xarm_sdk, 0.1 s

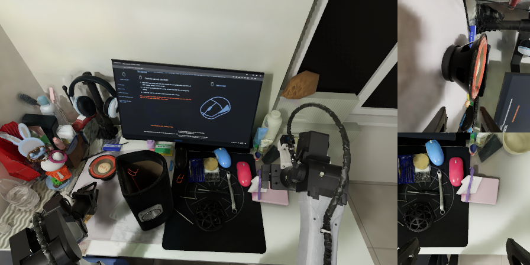R 276 -273 311, 50 0 -87, 1 -100 1, 93. L 320 379 73, 93 -3 -36, 36 1 93, 36. Camera -52 -37 872, 66 1 -75, 5 -100 2
right.set_servo_cartesian([275.8, -272.6, 311.1, 179.4, -29.7, 0.9])
right.set_gripper_position(850)
left.set_servo_cartesian([319.6, 379.1, 72.9, 111.1, 0.8, 88.7])
left.set_gripper_position(331)

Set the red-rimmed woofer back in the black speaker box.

right.set_servo_cartesian([275.7, -272.5, 311.2, 179.4, -29.7, 0.9])
left.set_servo_cartesian([352.9, 385.1, 72.3, 110.5, 0.4, 88.9])
left.set_gripper_position(341)
